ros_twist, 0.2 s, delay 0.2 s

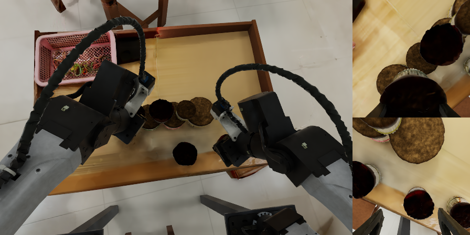R 233 -174 95, 23 15 -96, 51 -86 -1, 74. L 309 71 118, 29 -22 -93, -67 -74 -3, 52. Camera 159 21 636, 26 -12 -96, -10 -99 10

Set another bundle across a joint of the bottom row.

right_twist: {linear: {x: -0.018, y: -0.014, z: -0.026}, angular: {x: 0.03, y: -0.01, z: -0.21}}
right_gripper: {position: 0.075}
left_twist: {linear: {x: 0.012, y: -0.014, z: -0.052}, angular: {x: 0.03, y: 0.03, z: -0.01}}
left_gripper: {position: 0.026}
